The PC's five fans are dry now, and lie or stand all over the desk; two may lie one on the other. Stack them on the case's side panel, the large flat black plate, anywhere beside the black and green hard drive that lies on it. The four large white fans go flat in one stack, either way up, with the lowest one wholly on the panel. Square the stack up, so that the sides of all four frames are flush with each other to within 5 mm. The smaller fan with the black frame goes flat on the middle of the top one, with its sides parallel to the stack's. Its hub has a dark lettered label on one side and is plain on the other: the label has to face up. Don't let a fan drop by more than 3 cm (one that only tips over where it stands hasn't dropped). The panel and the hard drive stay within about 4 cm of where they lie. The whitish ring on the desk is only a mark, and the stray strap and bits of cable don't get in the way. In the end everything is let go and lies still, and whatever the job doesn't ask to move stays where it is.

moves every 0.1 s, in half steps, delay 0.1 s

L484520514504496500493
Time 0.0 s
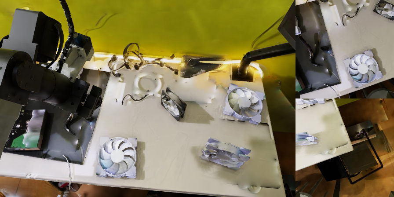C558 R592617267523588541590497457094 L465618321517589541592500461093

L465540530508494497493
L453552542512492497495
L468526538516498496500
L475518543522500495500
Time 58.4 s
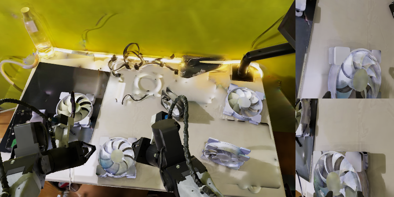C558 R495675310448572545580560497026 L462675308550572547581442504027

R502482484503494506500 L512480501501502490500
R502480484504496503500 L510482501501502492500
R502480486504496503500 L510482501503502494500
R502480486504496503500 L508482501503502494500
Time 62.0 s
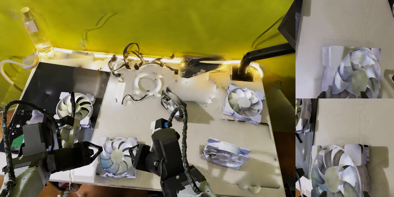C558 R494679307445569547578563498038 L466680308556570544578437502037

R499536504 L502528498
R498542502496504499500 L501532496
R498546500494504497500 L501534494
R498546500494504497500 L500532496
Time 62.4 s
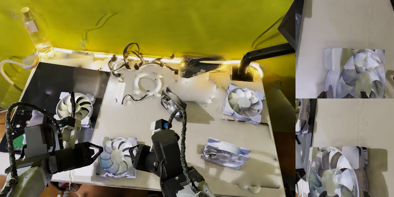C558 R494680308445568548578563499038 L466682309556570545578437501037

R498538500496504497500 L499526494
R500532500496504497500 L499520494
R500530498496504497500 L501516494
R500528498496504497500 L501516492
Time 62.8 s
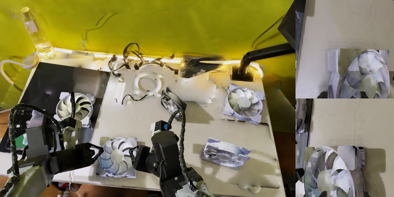C558 R494682308445568548578563499038 L466684309556570545578437501037

R500528498494504497500 L501518492
R500528498494504497500 L501518490
R500528498494504497500 L501518490
R500528498494504497500 L503518488
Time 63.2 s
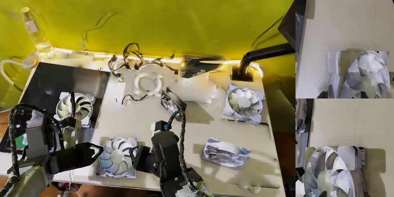C558 R494682308445568549578563499038 L466684310556569546578438500037

R500528500494504497500 L503518490
R500528498494504497500 L503518490
R500524498496504497500 L501516490
R500518500 L501516490
R500516500 L501518488
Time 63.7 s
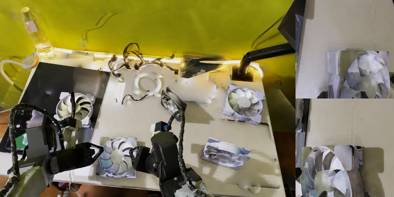C558 R494684308446569548578563498038 L466684310556569546578438500037

R500518500 L501516488
R500518498 L501516488
R500518498 L501516488
R500518498 L501518488
R502518498 L501518488
R502518498 L501514492
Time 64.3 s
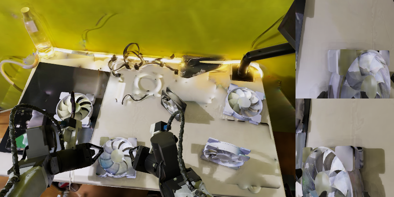C558 R494684308446569549578563498038 L466684309556570545578437500037

R502516498 L501512494
R500514500 L499512494
R500514500 L499512494
R500514500 L499512494
R500512500 L499512494
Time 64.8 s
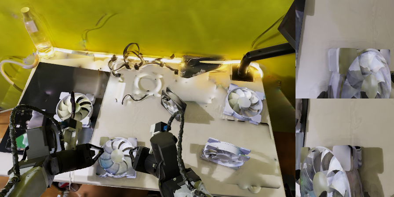C558 R494684308446569548578562497038 L466685309556570545578437500037

R500510500 L499512494
R500508500 L499512494
R500504500 L500508496
L500504498
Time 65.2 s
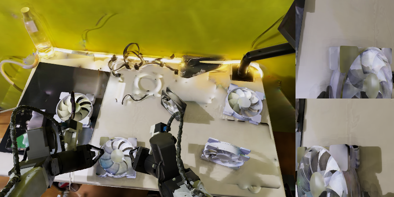C558 R494685308447570548578562496038 L466686308556570545578437500037

hold
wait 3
R490502501 L508502499
R480500500 L518502500
R470492502500496504500 L522498497500500496500
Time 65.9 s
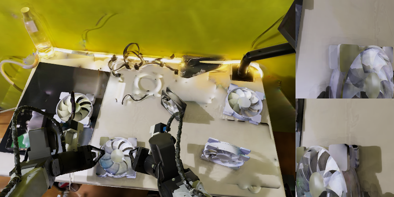C558 R493686307447570548579562496038 L467686308556570544578438499037

R466478504505492509500 L518494500501500492500
R463468509508488513500 L516492500501500488500
R452460506508484519500 L522490495500504486500
R453444510510484519500 L522480497500506486500
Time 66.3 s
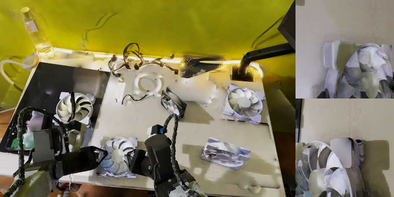C558 R492687307448571547579561496038 L469687308556570544578438499037

R451428512512484519500 L520470500501506488500
R454410506508484517500 L521452489496506486500
R458394499506486515500 L522434481492506485500
R460378499506486515500 L520422483492506485500
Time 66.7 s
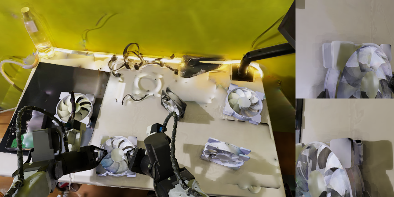C558 R492686307448572547579561495038 L469684308556570545579438499038

R460370501508488515500 L516424486492508485500
R445382513508488515500 L504426498494510485500
R434394522506490513500 L493426509496512484500
R420410534506490513500 L481434527498512482500
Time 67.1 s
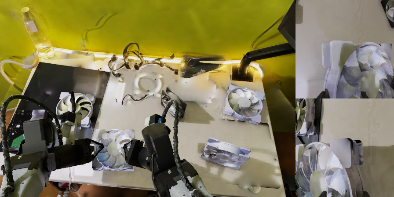C558 R489674310447571547579561496038 L466674310555571545579439499038

R411426543505492511500 L474444535500512482500
R426454533501492510500 L487458526502514482500
R425474529497492508500 L486464530502514482500
R421476532497492508500 L482464536504514481500
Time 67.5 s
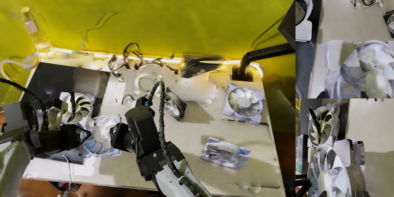C558 R480666318446568549577563498038 L457670317554572544580440501038

R425472527499492510500 L486464534504510479500
R421472530499492510500 L481466539506510481500
R417474530499492508500 L479466541504510479500
R425474527499492508500 L485468538504508479500
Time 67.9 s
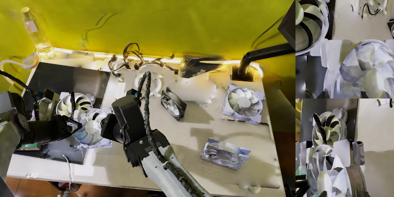C558 R472665325446568549577563497038 L449669324554572543580440500038

R421478528499492508500 L483470540504508479500
R421480526497492506500 L481470539501508478500
R426478523499492506500 L486470534501506478500
R422478524499492508500 L483472538502506480500
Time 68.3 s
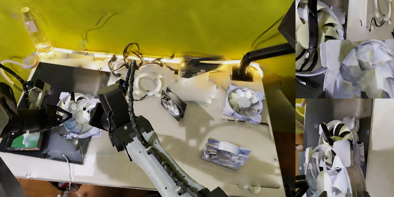C558 R464665333446568549577564496038 L441669332554572543580440499038

R422480524499492508500 L483472538502506480500
R424476523499492508500 L485472538502506480500
R424486521503492510500 L483488538504506481500
R426494521505492511500 L485502538506504481500
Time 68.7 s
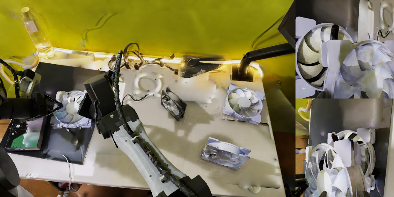C558 R456665340446568550577564496038 L433668340554572543581441498038

R437492512505492511500 L497500529506504481500
R450506502503490510500 L510514515504504481500
R461512495505490509500 L520522502502504480500
R465516492505490509495 L524528497499502478495
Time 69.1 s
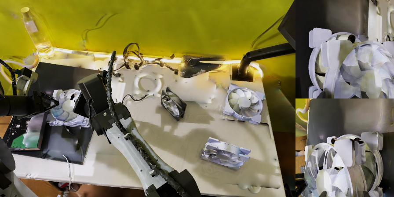C558 R451670343446568550576564496038 L428672344554572543581441497038

R469522490503490510495 L527536491495502478495
R469522490503490510500 L527526491495502478500
R467514494505490509500 L529514492498502480500
R469504496505490509500 L526504495500502482500
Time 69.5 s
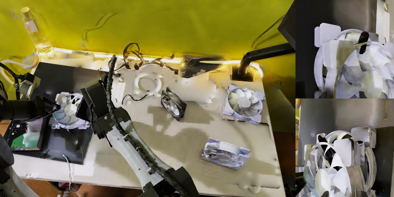C558 R452676343447569549577563495034 L428678343555572543580440497034

R473496497505492509500 L524500495500502482500
R484494498503494506500 L520500496498502486500
R494496501502498502500 L516500498497500488500
R506502503500500498500 L512500501497500492500
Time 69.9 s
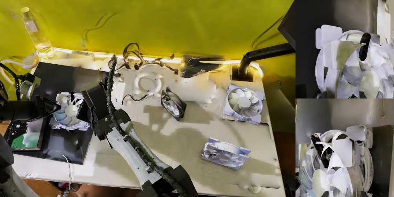C558 R452679343447569549577563494034 L428679344555571544580441496034

R517508506498504496500 L508500503497500494500
R537502504 L486496504497500494500
R559498501 L464490504497500494500
R556466495504504498500 L467472492504498503540
R556424499510510497500 L478454472512494513540
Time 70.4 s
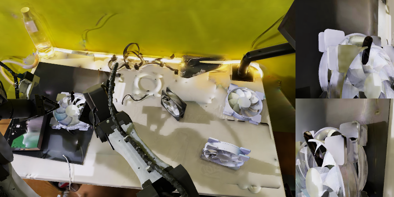C558 R454681342447570548577563494033 L425678345554571544581441496043

R537404504520516496500 L512456450517494524528
R515386506528520497500 L528454448526492535507
R495400511530520500500 L529460454533490542500
R479424511529518503500 L526470463534488544500
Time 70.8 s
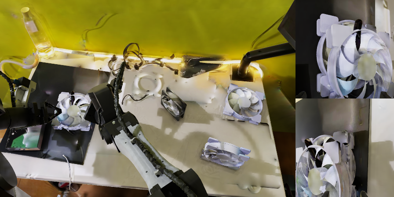C558 R460675342453569555579561491033 L428674336545573551587451494079

R483446508520512502500 L520474469534486544500
R499458508512510503500 L515474474533486542500
R510462513510508503500 L503476488526486533500
R511464511508506503500 L497476492524486527500
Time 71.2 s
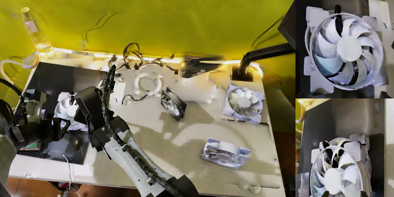C558 R455671341455565562579561493033 L434671328528572563595472490079

R511466509506504503500 L497480494519488524500
R511466509506504503500 L503484488517488522500
R509464509506504503500 L503482490516490518500
R509464507506504503500 L497484494514490514500
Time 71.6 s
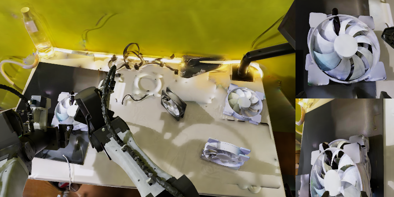C558 R455671342456564563579561493033 L436669325518569571598485490079

R509464507506502501500 L498486498512490513500
R509464507506502501500 L502488502512490513500
R509464507506502503500 L504488501514490514500
R509464507506502501500 L504486501516490516500
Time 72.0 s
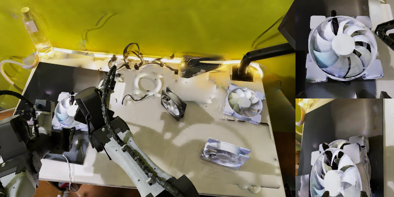C558 R455671342456564563579561493033 L438669324512566574599492491079

R509464507506502501500 L496486502514488512500
R509464507506502501500 L491484507509490509500
R509464507506502503500 L487484508506490503500
R509464509506502501500 L489486507506492501500
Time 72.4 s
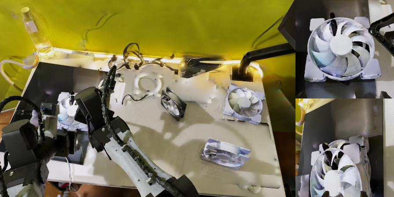C558 R455671342456564563579561492033 L439668323507564577600499492079

R507466507506502501500 L491486507506494501500
R507466507506502503500 L493486507506494501500
R507466507504502503500 L493488507506496499500
R507466505504502503500 L495488507506496499500
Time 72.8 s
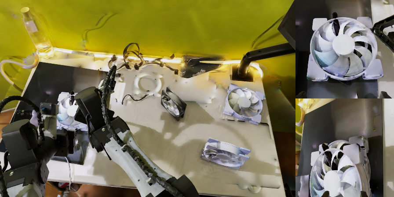C558 R455671342456564563579561492033 L438668323505564577600499494079

R507466505504502503500 L495488507506496499500
R507466505504502503500 L497488506504496500500
R507466505504502503500 L495488507504496500500
R507466505504502503500 L495488507504496500500
R507466505 L495488507504496500500
R507470505 L495488507504496500500
R507480505 L495488507504496500500
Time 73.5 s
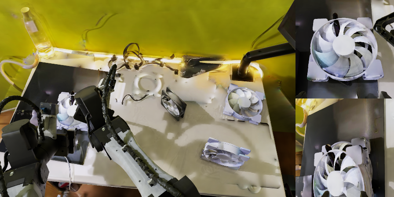C558 R456668342456563564578562493033 L438668323505564577600499494079

R504494503 L495488507504496500500
R500504500 L495488507504496500500
R498506498 L495488507
R498506498 L495488507
